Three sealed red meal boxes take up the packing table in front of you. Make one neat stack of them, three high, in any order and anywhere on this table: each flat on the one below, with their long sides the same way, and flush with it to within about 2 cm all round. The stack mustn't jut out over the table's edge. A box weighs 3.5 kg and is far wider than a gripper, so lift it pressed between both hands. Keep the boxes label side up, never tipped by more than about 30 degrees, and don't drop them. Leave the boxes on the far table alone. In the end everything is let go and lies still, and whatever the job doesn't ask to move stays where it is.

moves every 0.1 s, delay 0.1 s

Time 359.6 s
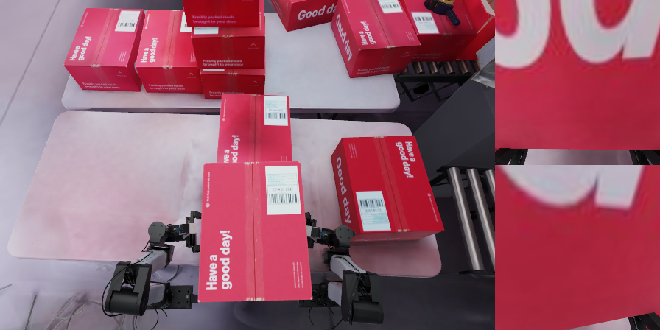C565 R534764310402500521520479596094 L466764310600503503503512401095

R499464501522499500500 L503477500521501498500
R499464501522499500500 L503476500521501498500
R499464501522499500500 L503476500521501498500
R499466501522499500500 L503477500521501498500
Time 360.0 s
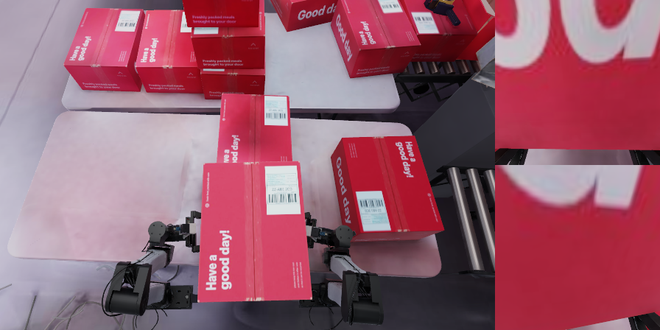C565 R534763310402500521520479596094 L467764310600503503503513401095

R499471500521499499500 L503478500521501498500
R499477500520499499500 L502479501519500498500
R499479500518500500500 L502479503518499498500
R499482501516500500500 L501480505517498498500
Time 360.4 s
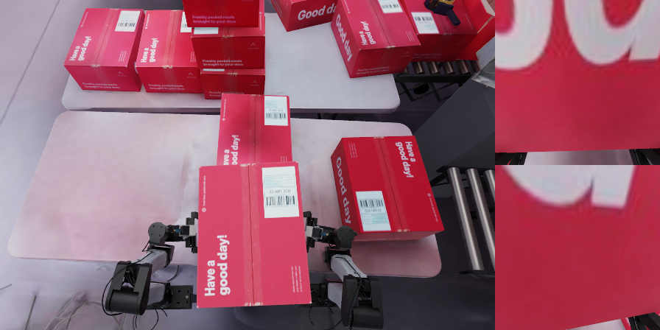C565 R534759310402499518518473595094 L467764308600503500499516401095

R499483502514501500500 L501480507516496498500
R500485503513502500500 L501480509515495498500
R500486504512502500500 L500480510515494497500
R500486504511502500500 L500480511514494497500
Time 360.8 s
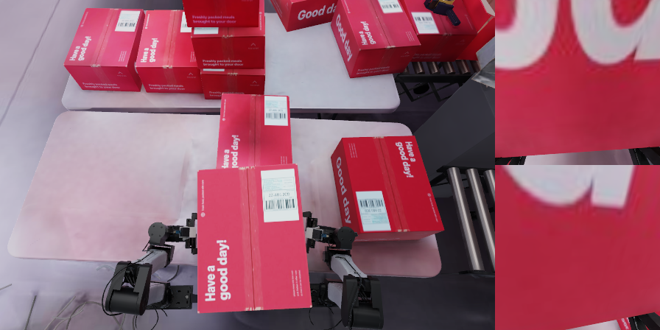C565 R534759309402499517517470594094 L467764307600503497496519402095

R500485504511502500500 L500480511514494497500
R500485504510502500500 L500480511513494497500
R500485504510502501500 L500481511513494497500
R500486504509502501500 L500481511513494497500
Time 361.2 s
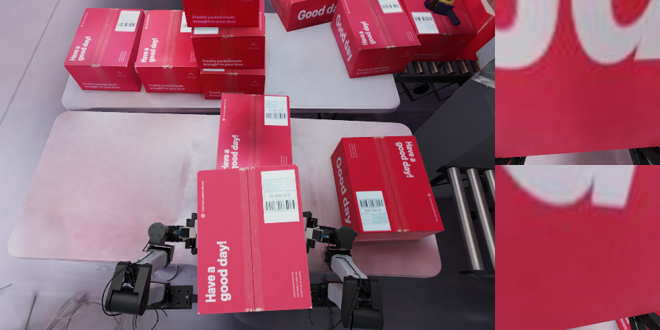C565 R534758309401499517517468593094 L467763307600503497496520402095

R500486504509502501500 L500481512513494497500
R500487504509502501500 L500482512512494497500
R500487504508502501500 L500482512512494497500
R500488505507503501500 L500482513511493497500
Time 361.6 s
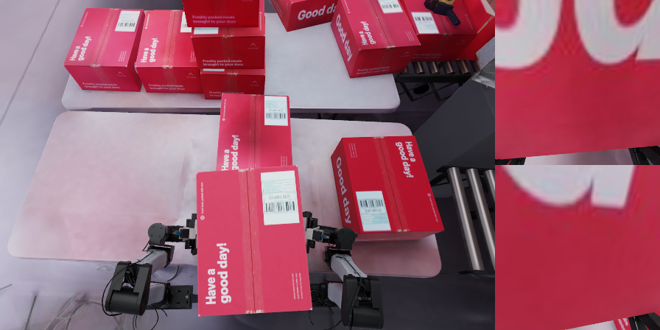C565 R534758309401499516516466593094 L467763306600503495495522402095

R500489505506503501500 L500483514510493497500
R500489506505503501500 L500483515510492497500
R500489506505503501500 L500483515510492497500
R500489506505503501500 L500483515510492497500
R500489506505503501500 L500483515510492497500
R500489506505503501500 L500483515510492497500
R500490506505503501500 L500483515510492497500
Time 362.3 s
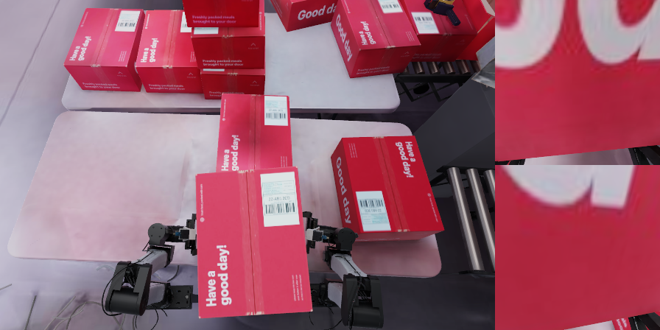C565 R534757309401499516515464592094 L467763306600503494494523403095

R500491505504504501500 L500484514509492497500
R500494504503504501500 L499486513508492497500
R500496504502503501500 L499487512507492497500
R500497505501503501500 L499488513506492497500
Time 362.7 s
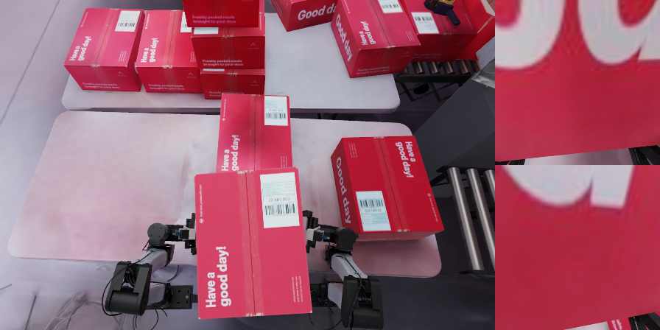C565 R534756309401498516515461591094 L467761306600503494494526404095

R500498505500503501500 L499488513505492497500
R500499505500503501500 L500489513505492497500
R500499505499503501500 L499489513504492497500
R500499505499503501500 L499489513504492497500
R500499506499503501500 L499489514504492497500
R500500508499503501500 L499489516504492498500
R500500509499503501500 L499489517504492498500
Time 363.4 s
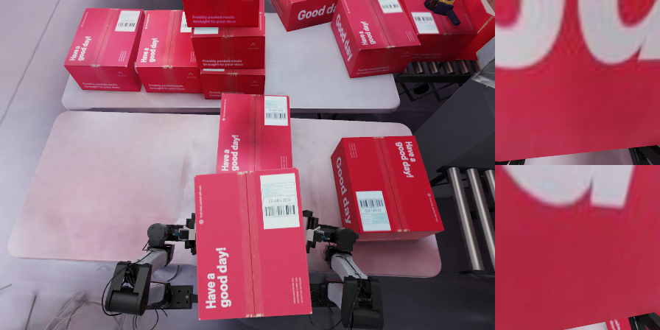C565 R534755309401498516515460590094 L467761306600503494494527404095

R501501509498503500500 L499490518504492498500
R501503509498503500500 L499491518503492499500
R501504509497503500500 L499491518503492499500
R501504509497503500500 L499491519502492499500
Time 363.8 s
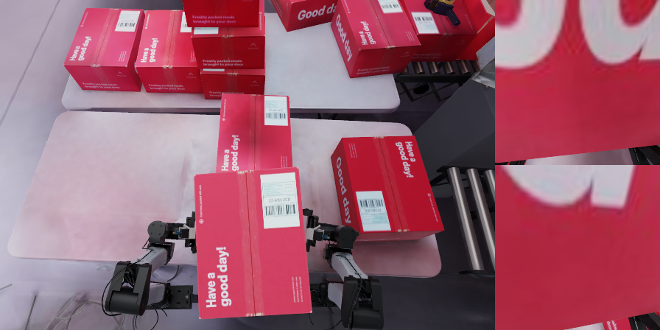C565 R534755310401499516515459590094 L468761307600504494493528404095

R501503508496503500500 L498491518502492499500
R501503508497503500500 L498490518503492499500
R501502507497503500500 L498490518503492499500
R501502508498503500500 L498489518504492499500
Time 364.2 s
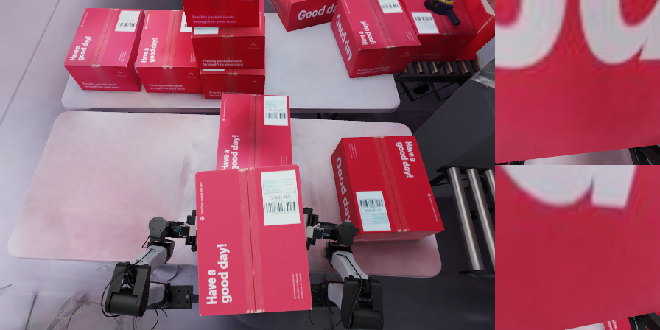C565 R534756311401499516515460591094 L468761309600504493493526404095

R501502508498503500500 L498489519504492499500
R501502510498503500500 L498488520504492499500
R501502511498503501500 L498488522504492499500
R501503513497504501500 L498489524504492499500
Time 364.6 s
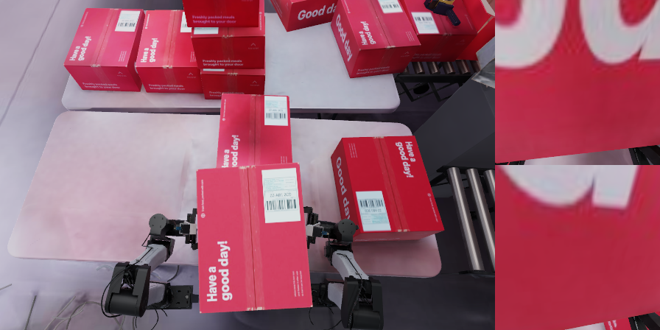C565 R534756313401499517516461591094 L468760310600505493492525404095

R501504513496504501500 L498491525503492499500
R501502513495504501500 L498493526502492499500
R501502513495504501500 L498494526502491499500
R501503514494504501500 L498494527502491499500
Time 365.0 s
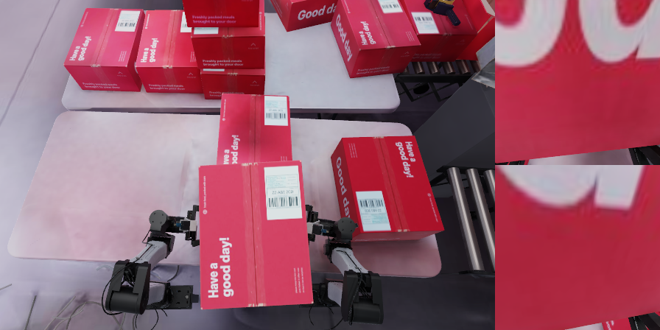C565 R534757315402499518517461591094 L468759313600505492491525404095

R501503514494504501500 L498495527501491499500
R501503514494504501500 L498495527501491499500
R501503514494504501500 L498495527501490499500
R501504513494504501500 L499495527501491498500
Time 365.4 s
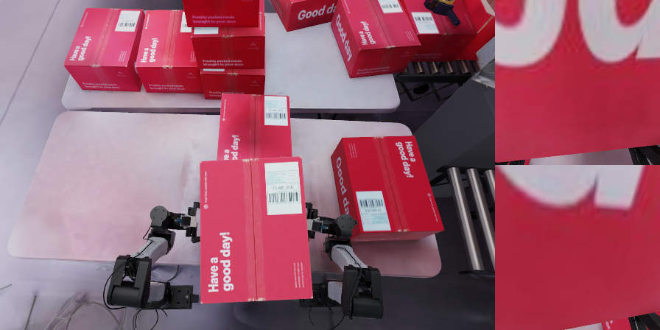C565 R534758317402499518517463591094 L468760316600505492491523403095

R501504513494505501500 L499495527502491498500
R501504513494505501500 L499495527502490498500
R501503513494504501500 L499492526503490498500
R501502514496504501500 L499490526504490498500
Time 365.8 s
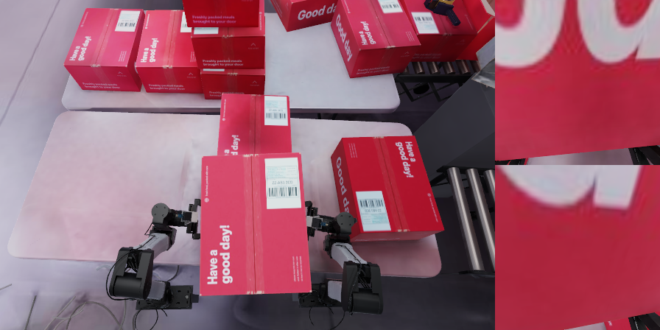C565 R535759320402500520519469593094 L468761319600504491491518402095

R501501514497504501500 L499490527505490498500
R500501514497504502500 L499491527505490498500
R500500513498504501500 L499491526506490498500
R500499513499504501500 L499490526507490498500
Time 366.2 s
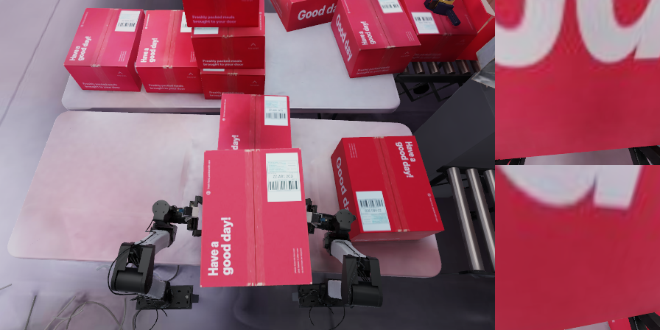C565 R535761323402500520519475595094 L468762322600504491491512401095

R500496512501504501500 L499490526509490498500
R500497512502504501500 L499489526510490498500
R500498512502504501500 L499489526510490498500
R499496510504504501500 L499488522512490499500
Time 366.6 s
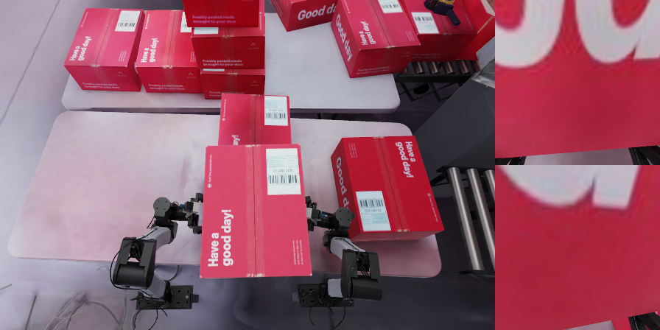C565 R535762325402500521521482596094 L468764325600504491491506401095

R499493508506503500500 L499486520514490499500
R499492506508503500500 L499485517516490499500
R499491504509503500500 L499484516517490499500
R499491503510502500500 L499483516518490499500
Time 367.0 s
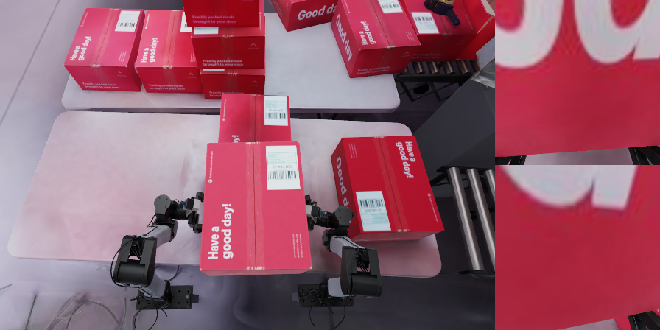C565 R535763327403501522522486597094 L468765326600504492492501400095

R499491503510502500500 L499483515518491499500
R499491503511502499500 L499483515519491499500
R499492503511502499500 L499482515519491499500
R499492503512502499500 L499482515519491499500
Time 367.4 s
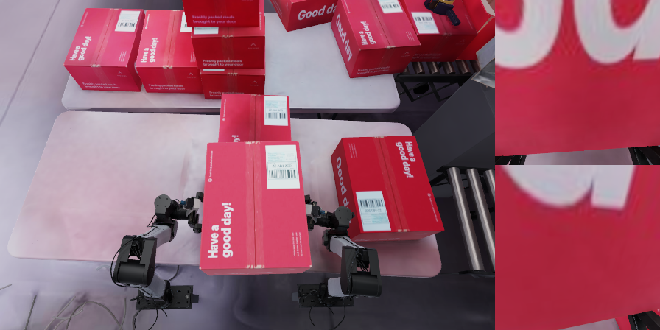C565 R536763327403501522522488597094 L468765326600504492492500400095

R499491502512502499500 L499482515520491499500
R499491502512502499500 L500482514520491499500
R499491502512502499500 L500482514520491499500
R499492503511502500500 L499484514518491499500
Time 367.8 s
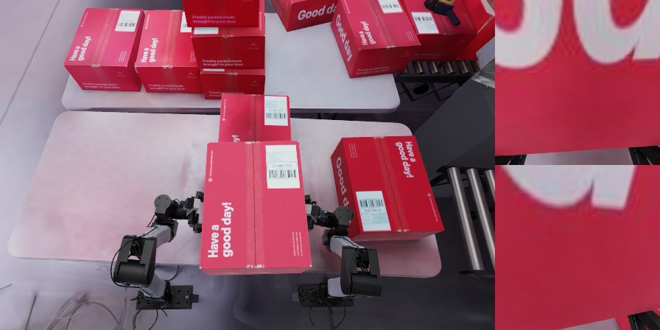C565 R536763327403501523522488597094 L468765327600504493493500400095

R499493503510502500500 L499486515516491499500
R499495503509502500500 L498487515514491499500
R499496503508501500500 L498489515513492499500
R499496503508501500500 L497491514512492499500
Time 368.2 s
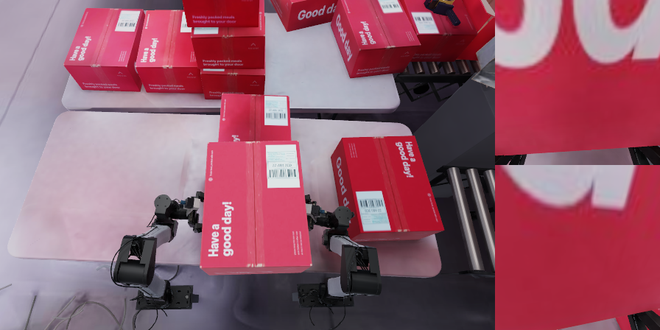C565 R536764327403501523522489597094 L468765327600504493493499400095

R499497503508501500500 L497492514511492499500
R498496502509501500500 L497493514511492499500
R498495502511501500500 L496493513511492499500
R498493502512501500500 L496493514512492499500
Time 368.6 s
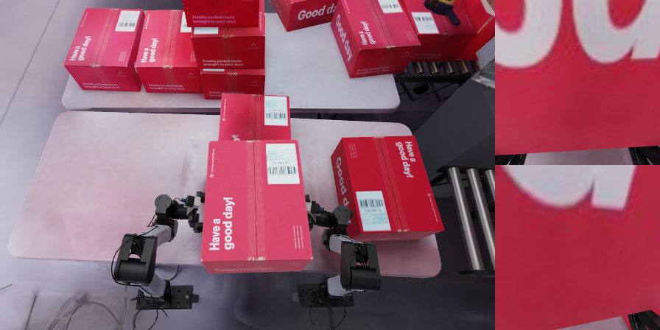C565 R536766328403501523523495597094 L468767327600504493494492400095

R498495502510501500500 L496493513510492499500
R498496502507501500500 L496494514508492499500
R498497503505501501500 L495494516507491499500
R498498504502501501500 L495495517505490499500
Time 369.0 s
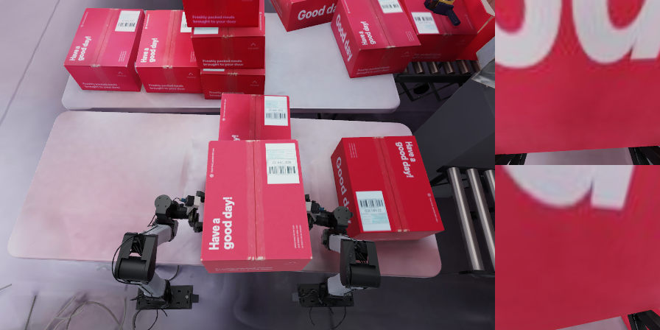C565 R536766328403501523523495597094 L468767328600504494494493400095

R498500505500502501500 L495496519504490499500
R499501504497502501500 L495496519502489498500
R499503504495502501500 L495497520500489498500
R498505505493503501500 L494499521499488498500
